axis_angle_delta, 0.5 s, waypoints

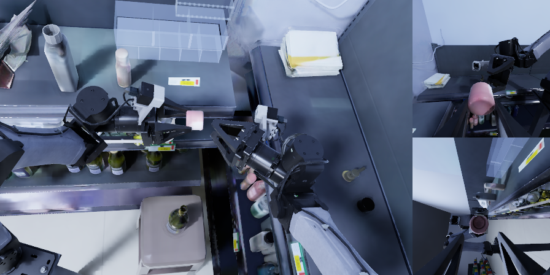R 344 -48 254, 34 94 -9, 10 -13 -99, 61. L 346 25 251, 27 -95 11, -96 -28 0, 41. Camera 4 0 828, 48 -4 -88, 25 -95 18

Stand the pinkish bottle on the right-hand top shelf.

right position: 0.7 3.0 -2.6; rotation: -0.64 -0.62 -0.47 11.6; gripper: 6.8
left position: 0.2 7.4 0.8; rotation: -0.07 0.84 0.54 19.8; gripper: 0.0
